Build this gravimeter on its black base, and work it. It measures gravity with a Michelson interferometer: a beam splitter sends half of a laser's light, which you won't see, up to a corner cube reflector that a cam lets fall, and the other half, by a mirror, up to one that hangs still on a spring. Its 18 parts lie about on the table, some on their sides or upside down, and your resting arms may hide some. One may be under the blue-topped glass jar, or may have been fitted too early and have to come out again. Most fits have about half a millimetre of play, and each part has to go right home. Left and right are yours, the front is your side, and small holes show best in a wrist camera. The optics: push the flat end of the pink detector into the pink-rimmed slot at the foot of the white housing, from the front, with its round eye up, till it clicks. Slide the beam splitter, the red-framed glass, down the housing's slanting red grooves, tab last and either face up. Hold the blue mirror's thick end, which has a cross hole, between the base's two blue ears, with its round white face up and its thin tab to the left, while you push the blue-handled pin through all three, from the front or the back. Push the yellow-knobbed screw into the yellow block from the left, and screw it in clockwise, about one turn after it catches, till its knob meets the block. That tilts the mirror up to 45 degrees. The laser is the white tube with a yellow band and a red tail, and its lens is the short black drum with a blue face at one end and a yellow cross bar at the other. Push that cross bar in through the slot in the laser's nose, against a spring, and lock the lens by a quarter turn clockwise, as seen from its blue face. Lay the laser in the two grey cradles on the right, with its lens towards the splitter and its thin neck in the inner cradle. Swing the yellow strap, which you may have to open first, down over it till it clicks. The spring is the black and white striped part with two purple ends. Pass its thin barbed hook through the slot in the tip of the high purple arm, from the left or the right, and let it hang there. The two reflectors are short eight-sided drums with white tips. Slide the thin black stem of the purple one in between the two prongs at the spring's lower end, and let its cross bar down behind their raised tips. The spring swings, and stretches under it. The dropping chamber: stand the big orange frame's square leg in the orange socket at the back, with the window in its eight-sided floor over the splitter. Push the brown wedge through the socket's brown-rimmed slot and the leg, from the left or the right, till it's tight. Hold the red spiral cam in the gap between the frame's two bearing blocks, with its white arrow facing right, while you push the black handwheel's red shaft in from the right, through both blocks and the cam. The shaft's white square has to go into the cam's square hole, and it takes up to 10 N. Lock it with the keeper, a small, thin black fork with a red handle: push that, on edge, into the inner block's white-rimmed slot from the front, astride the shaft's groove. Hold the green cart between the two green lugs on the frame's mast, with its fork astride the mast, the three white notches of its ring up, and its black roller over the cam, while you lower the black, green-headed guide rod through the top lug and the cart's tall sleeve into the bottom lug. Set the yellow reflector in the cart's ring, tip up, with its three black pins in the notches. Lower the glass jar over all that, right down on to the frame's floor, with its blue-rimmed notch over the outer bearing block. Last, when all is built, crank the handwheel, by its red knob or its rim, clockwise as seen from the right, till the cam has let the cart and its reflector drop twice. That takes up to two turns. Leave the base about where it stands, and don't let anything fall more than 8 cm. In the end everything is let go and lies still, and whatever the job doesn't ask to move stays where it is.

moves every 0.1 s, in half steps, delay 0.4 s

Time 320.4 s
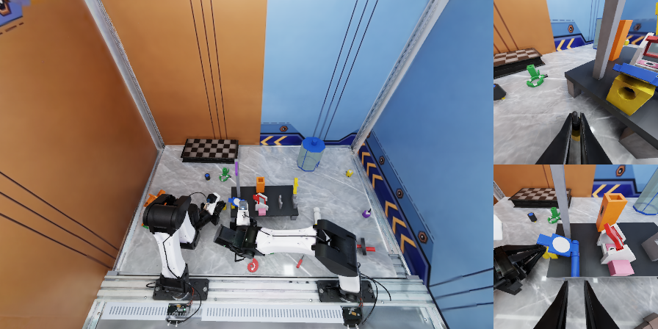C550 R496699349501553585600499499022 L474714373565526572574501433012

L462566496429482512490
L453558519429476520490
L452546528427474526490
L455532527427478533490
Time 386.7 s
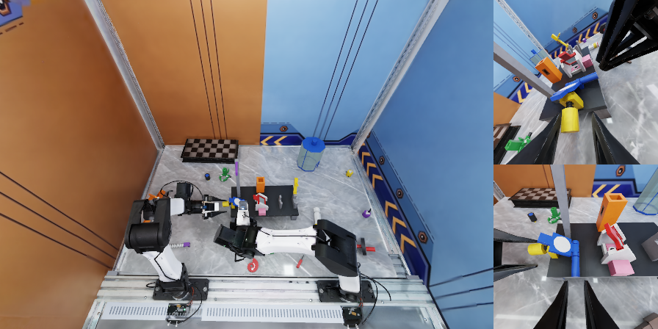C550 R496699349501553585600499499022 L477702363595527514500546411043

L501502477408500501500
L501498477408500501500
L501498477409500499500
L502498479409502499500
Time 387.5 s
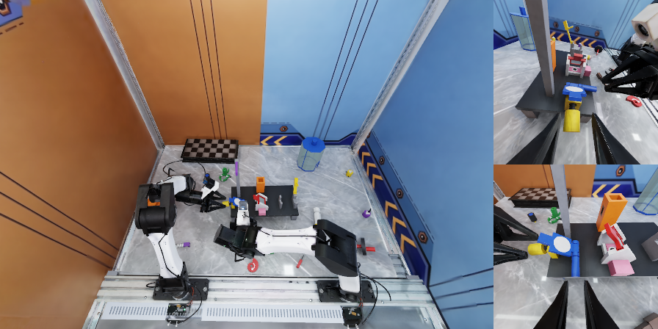C550 R496699349501553585600499499022 L477698364595530494501478402043

L503516492461502500500
L503516492470502502500
L503512488476502500500
L503510488480502501500
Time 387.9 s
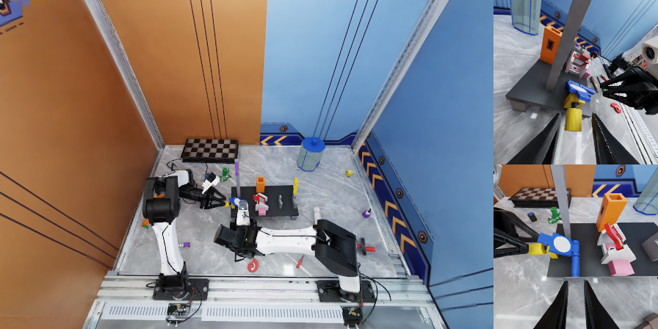C550 R496699349501553585600499499022 L477699366595527486501452412043

L503508488481502499500
L503508488483502500500
L503508488483502500500
L503508488483502500500
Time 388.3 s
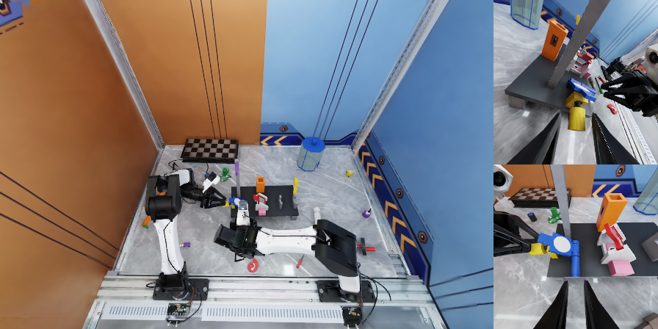C550 R496699349501553585600499499022 L476700367595526484501445416043

L502508489486502500500
L501504491490502501500
L501500496
hold
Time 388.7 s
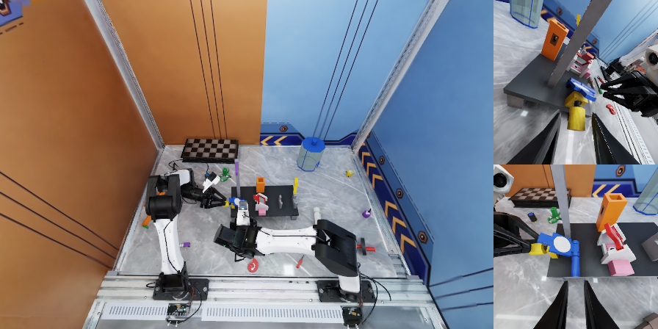C550 R496699349501553585600499499022 L477701366595526483501443418043

hold
hold
hold
L496502502503498499494
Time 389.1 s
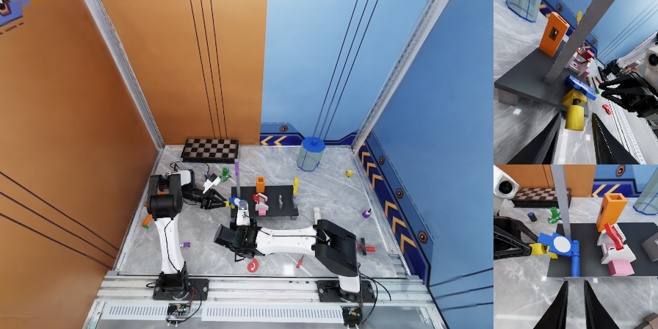C550 R496699349501553585600499499022 L477701365595525481500438421043

L492502504503498499494
L492502504503498499488
L493502503503498499488
L496502502503498499488
L496502502503498499488
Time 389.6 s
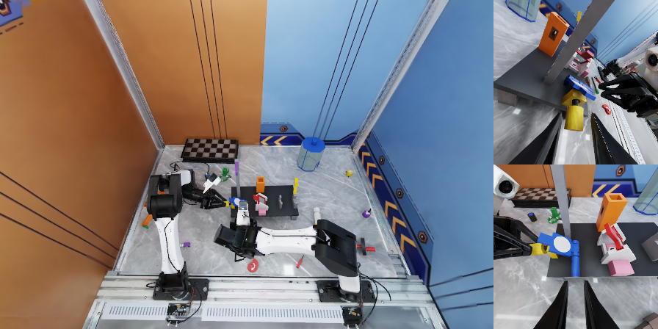C550 R496699349501553585600499499022 L477701365595525481500438421040

L496502502503498499488
L496502502503498499488
L496502502503498499494
L497502501503498499494
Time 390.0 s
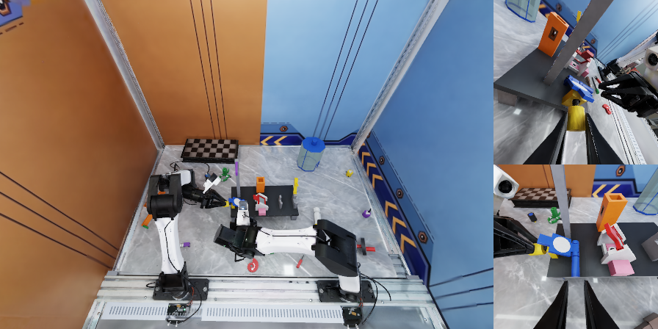C550 R496699349501553585600499499022 L477701365595525481500439421024

L496502502503498499494
L497502501503500499504
hold
hold
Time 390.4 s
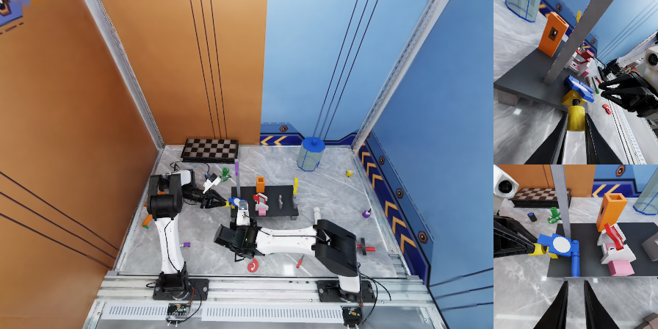C550 R496699349501553585600499499022 L477701365595525481500439421024

hold
L504500501
L511498498498502499500
L512504503510502499500
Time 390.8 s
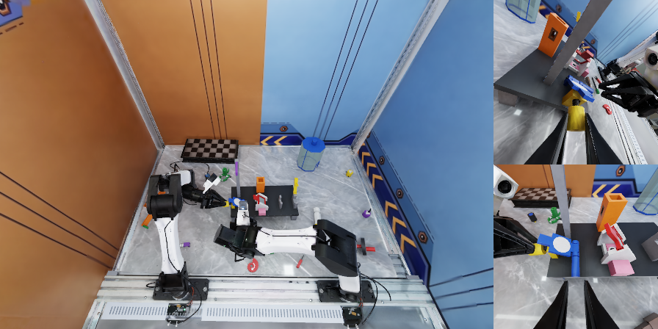C550 R496699349501553585600499499022 L477701365595524481500439420024

L510510509520502499500
L510514514527502499500
L508516520544502499500
L509518526560502500500
L508516527574502502500
L509514530583504503500
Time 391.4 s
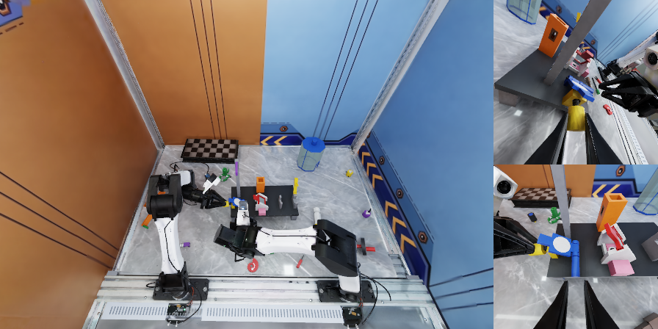C550 R496699349501553585600499499022 L477702365595524482500440420024

L508510532587504503500
L509508533592504504500
L509506533596506504500
L508502534596506504500
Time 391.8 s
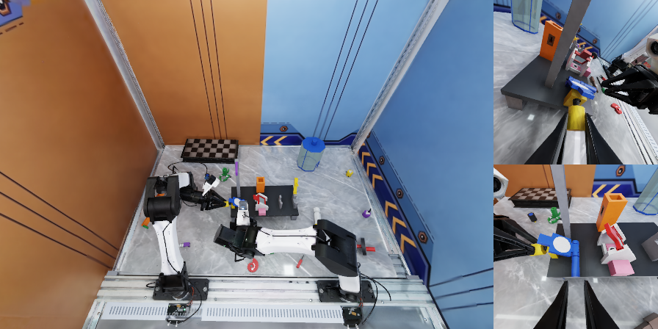C550 R496699349501553585600499499022 L477702365596526488501454411024

L507498536596506504500
L504494537598504506500
L504490537595502506500
L504484537594502508500
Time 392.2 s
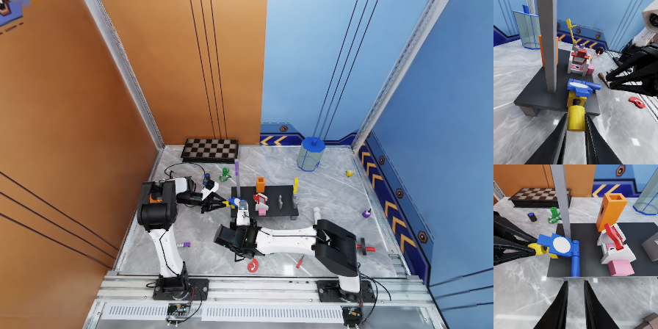C550 R496699349501553585600499499022 L477702365596528497502484401023

L507480536596502507500
L507476536601502508500
L505472535602502506500
L506466533599502507500
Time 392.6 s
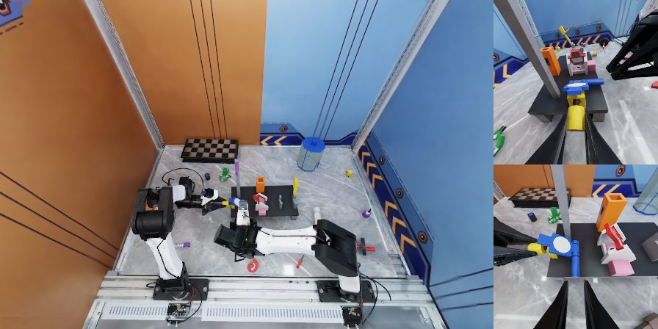C550 R496699349501553585600499499022 L477702365596527507502518402023

L506460531599500507500
L507454529599500507500
L507448526600498505500
L506442523603500504500
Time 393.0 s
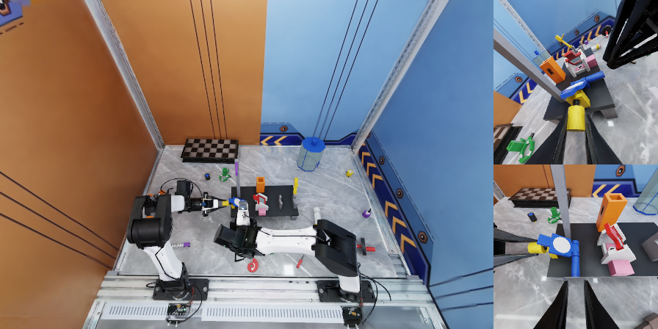C550 R496699349501553585600499499022 L477702365596523516501553415023

L507438519603500504500
L508436513600502502500
L510442509585506499500
L510450507570506499500
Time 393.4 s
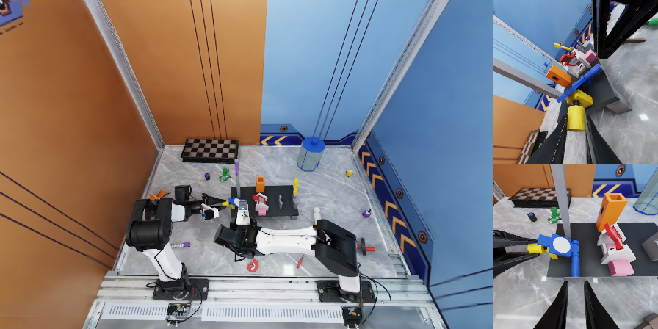C550 R496699349501553585600499499022 L477702366595518524501579438023

L511456502559508499500
L511456502547508498500
L512464501537508499500
L513472499528508497500
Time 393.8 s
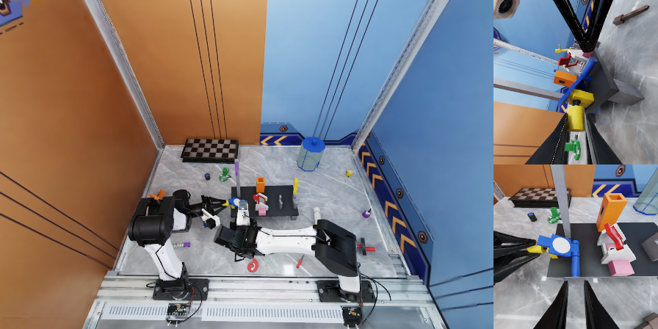C550 R496699349501553585600499499022 L477702366594512531499594465023

L514478497524508497500
L515486496518508498500
L512492496511506498500
L512500493504506498500
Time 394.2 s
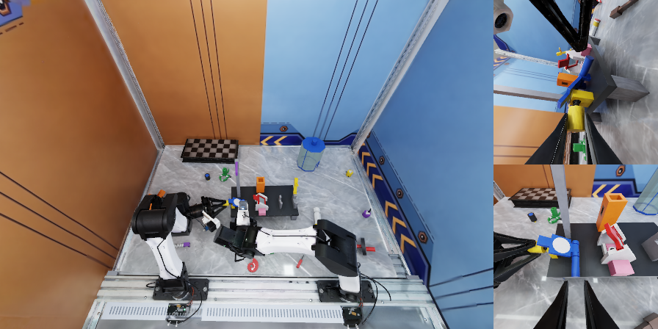C550 R496699349501553585600499499022 L477702366595508532499597477023

L511500495502506497500
L511500495
L511498495
L511500495497504498500
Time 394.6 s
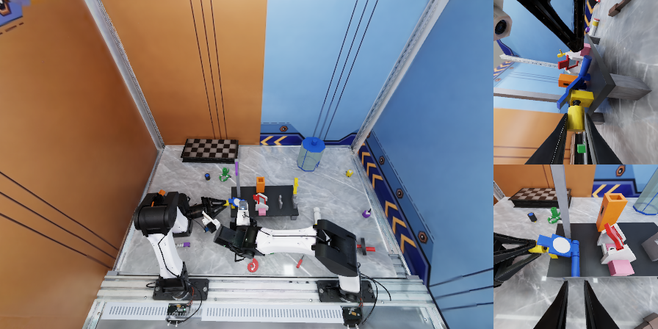C550 R496699349501553585600499499022 L477702366595506531499599483023

L511500495496504499500
L511498495
L511498495
L511500495
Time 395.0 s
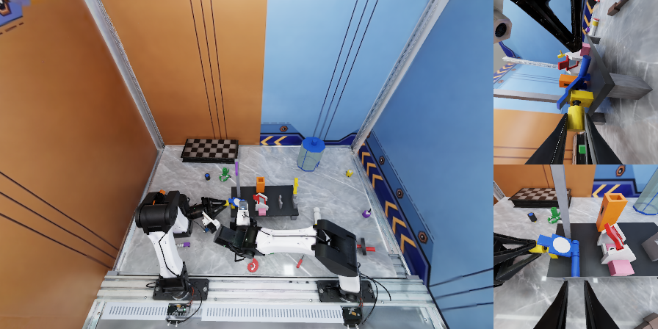C550 R496699349501553585600499499022 L477702366595505531499599485023

L511500495
L508500496
L506500494
L506500494
L501500498500500500521
L496502502502498501521
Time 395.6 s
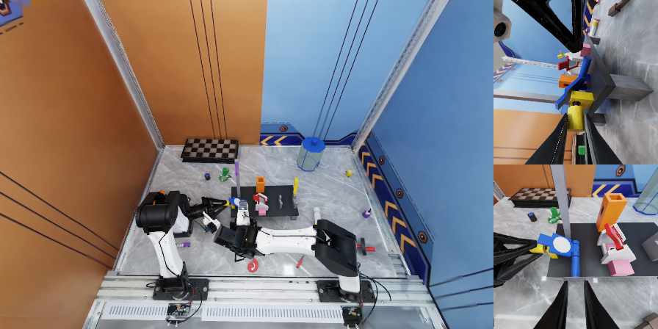C550 R496699349501553585600499499022 L478702366595505531499599484023

L495500504503498499514
L489498505
L491498506504496501500
L491496506506496502500
L491496506507496500500
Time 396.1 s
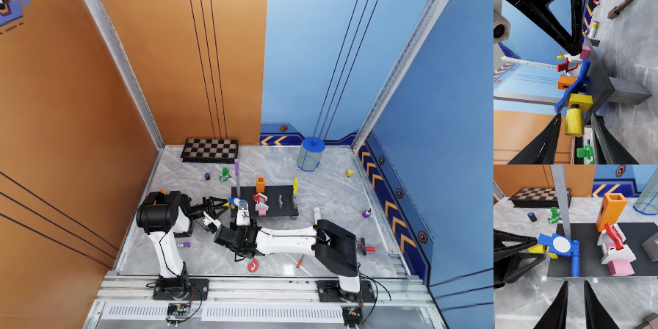C550 R496699349501553585600499499022 L478702365595506530499599483043

L491496506507496500500
L492496504507496500500
L495498504
L493500503
L495500504
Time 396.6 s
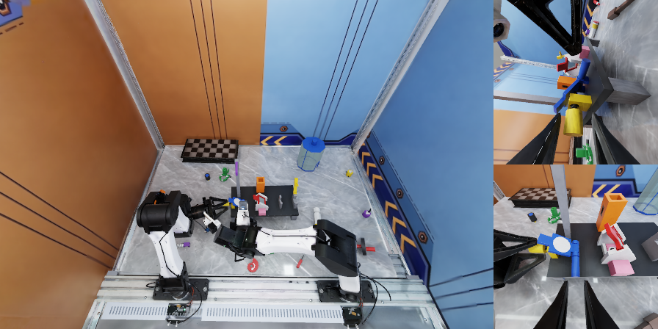C550 R496699349501553585600499499022 L478703365595506530500598483044

L495502504
hold
hold
hold
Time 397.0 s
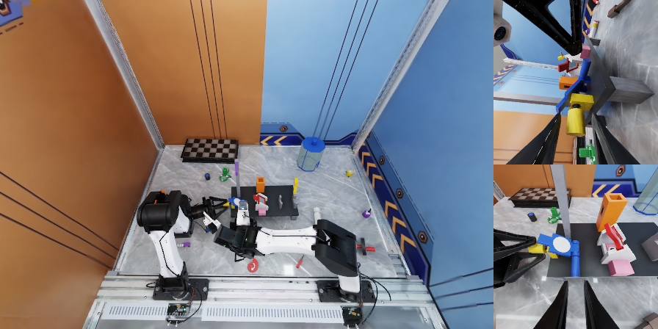C550 R496699349501553585600499499022 L478702365595505530500599486044

hold
hold
L494500501497498501500
L491500503494498501500
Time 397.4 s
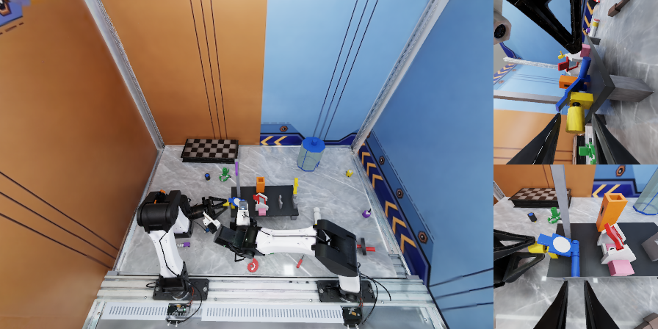C550 R496699349501553585600499499022 L478702366595505531500599485044

L492526494464498500500
L497550483438500499500
L501548474422500498500
L504548466410500497500
L504540462402500499500
L505534460399502499500
L505526460398500501500
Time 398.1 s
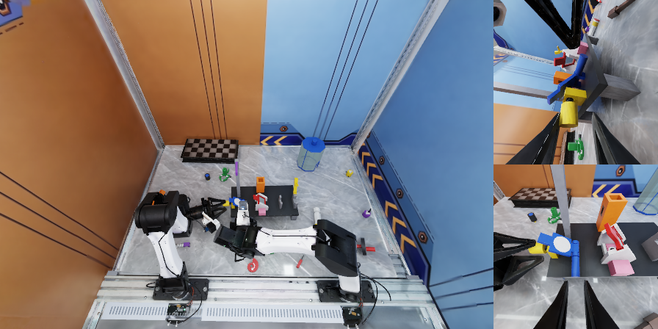C550 R496699349501553585600499499022 L476705365595509531500596471044

L505518460401500501500
L505508460407500502500
L506496463412502501500
L506492466415502501500
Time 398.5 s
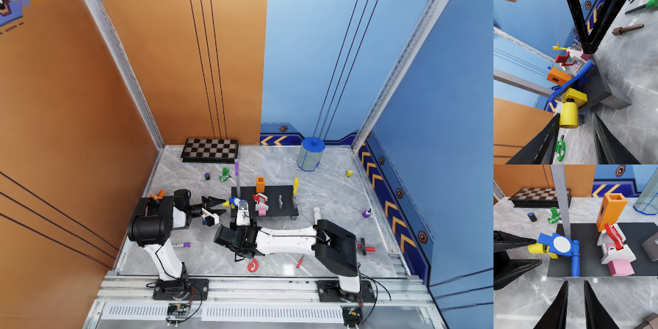C550 R496699349501553585600499499022 L477705364595517526501582443045

L508486467416502499500
L507482471419504498500
L508480474417504497500
L508480477416504496500
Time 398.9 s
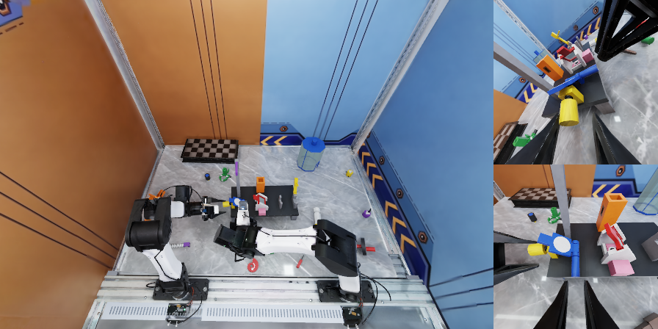C550 R496699349501553585600499499022 L476705363595527518502553415045

L508478474417504495500
L508476474417502495500
L510474475417502495500
L510472478418502496500
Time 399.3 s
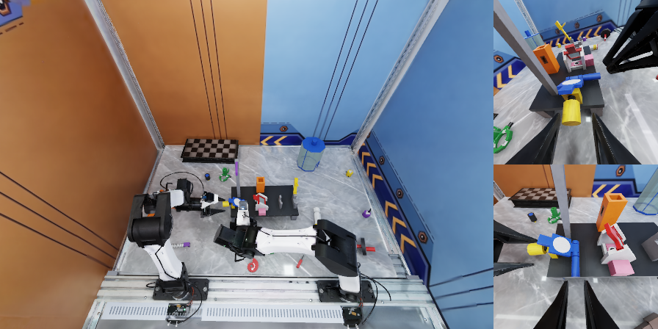C550 R496699349501553585600499499022 L476703363594532508502519402045

L508472484418502496500
L509478490426502496500
L510482492431502495500
L511488495446502495500
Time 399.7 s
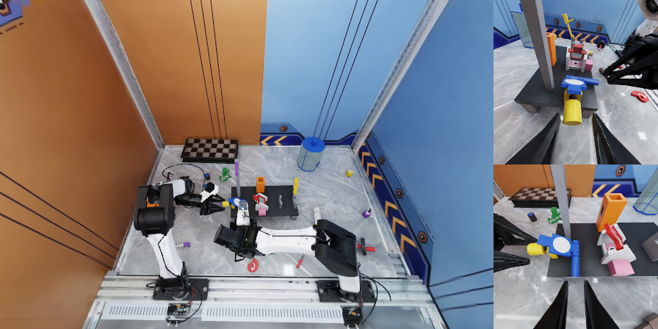C550 R496699349501553585600499499022 L475702363594533497502483402045

L511492498457502495500
L509492497469502496500
L509490497478502497500
L509486494485502497500
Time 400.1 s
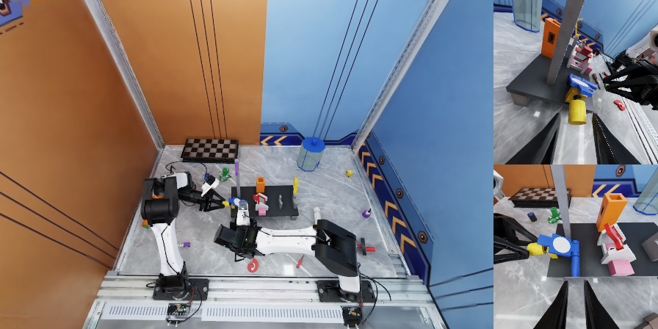C550 R496699349501553585600499499022 L475702365595529487503453412045

L510482492488502497500
L510482492491502496500
L509482494491502496500
L511484495492502497500
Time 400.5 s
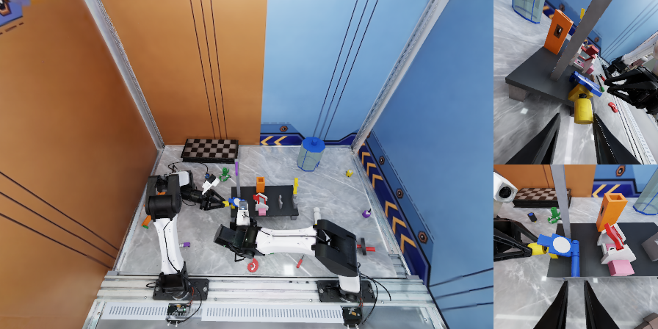C550 R496699349501553585600499499022 L475704366595527484502443418045

L509486494492502497500
L509488494495502497500
L505492496
L502494501
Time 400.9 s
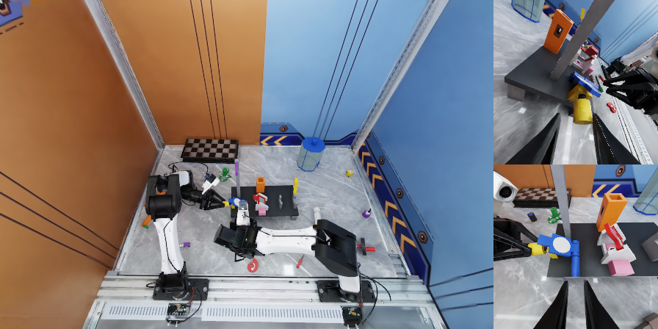C550 R496699349501553585600499499022 L475703366595527483502441419045

hold
hold
hold
hold
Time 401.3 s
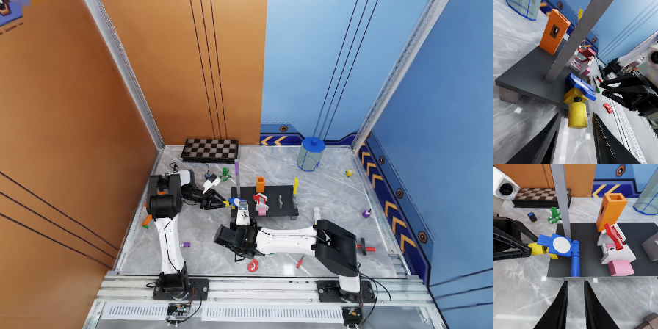C550 R496699349501553585600499499022 L476702365595526481501439421045

hold
hold
L500502500500498500519
L500502500500498500519
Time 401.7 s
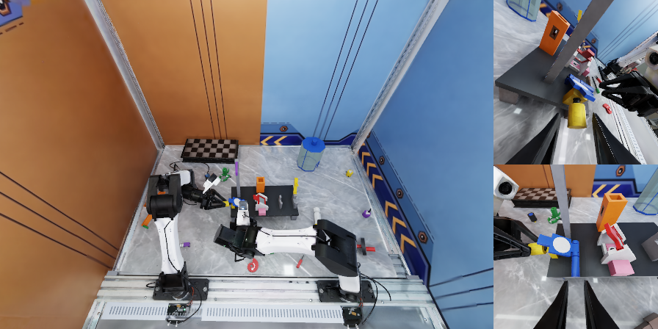C550 R496699349501553585600499499022 L476702365595525481500439421045

L500502500500500500511
hold
hold
hold
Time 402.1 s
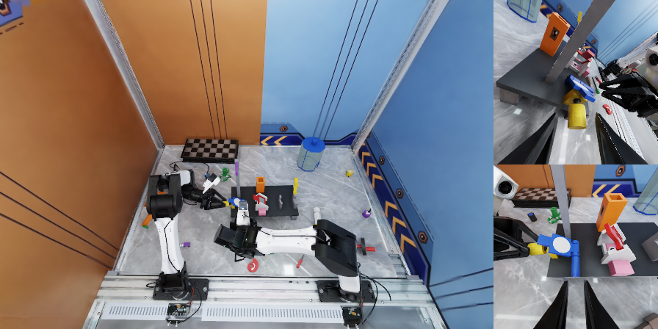C550 R496699349501553585600499499022 L476702365595525481501439421058

L497506505496494502500
L497510512491490503500
L495512514485484504500
L497506515481482504500
L498500511476480503500
L497488512476476503500
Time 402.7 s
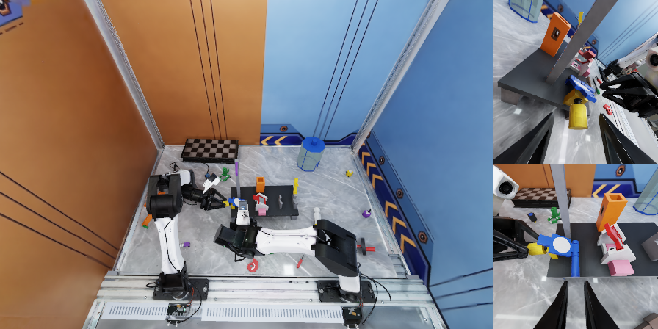C550 R496699349501553585600499499022 L477702366595525482501438422063

L497480512477476502500
L494474516477474502500
L493474517477474499500
L492476516473474497500
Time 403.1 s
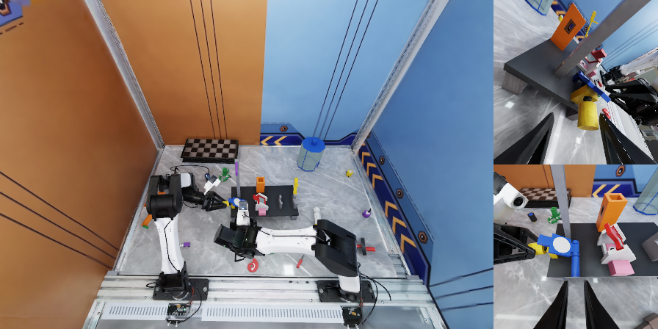C550 R496699349501553585600499499022 L477706366596525485508428432063

L490476518473474494500
L490476518473474494500
L492474516474474492500
L490472518474476492500
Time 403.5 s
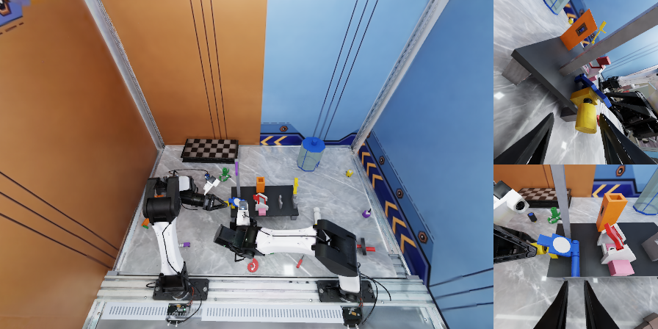C550 R496699349501553585600499499022 L477705365597524492516418445063

L491472520475478490500
L490472522475478488500
L492472519473480487500
L493470517473482487500
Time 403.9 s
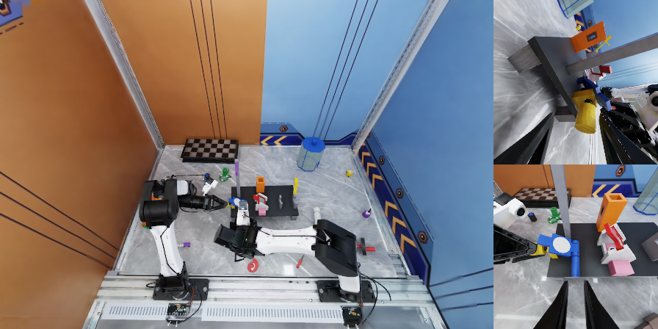C550 R496699349501553585600499499022 L477705365598522498520409464063

L492468519476484486500
L492468519476484486500
L490470518476486486500
L490468518477488484500
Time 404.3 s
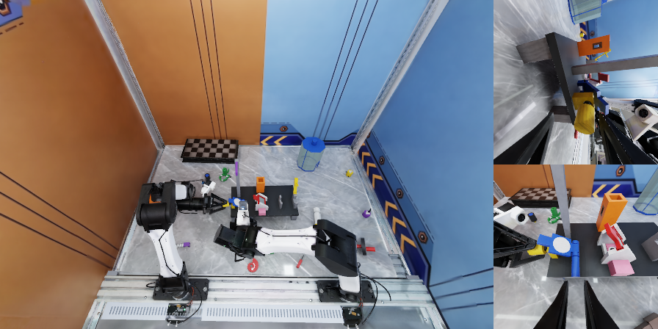C550 R496699349501553585600499499022 L477704365598518504518403485063

L492466519477490484500
L493468514477492484500
L493466514478492485500
L492466512480494487500
